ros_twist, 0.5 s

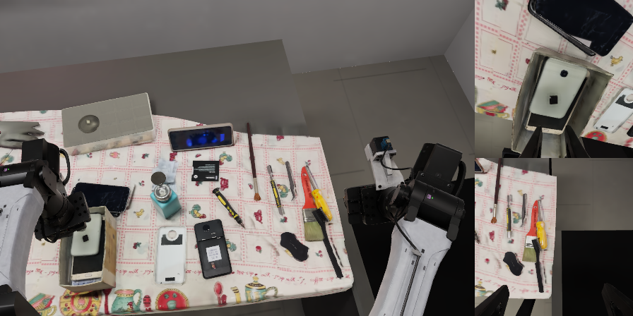R 253 -359 224, 48 0 -88, 0 -100 0, 94. L 317 242 133, 0 1 -100, 25 -97 0, 25. Camera -9 -51 958, 47 -8 -88, -16 -99 0

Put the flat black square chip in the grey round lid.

right_twist: {linear: {x: 0.000, y: 0.000, z: 0.000}, angular: {x: 0.00, y: 0.00, z: 0.00}}
right_gripper: {position: 0.094}
left_twist: {linear: {x: 0.000, y: 0.000, z: 0.000}, angular: {x: 0.00, y: 0.00, z: 0.00}}
left_gripper: {position: 0.025}
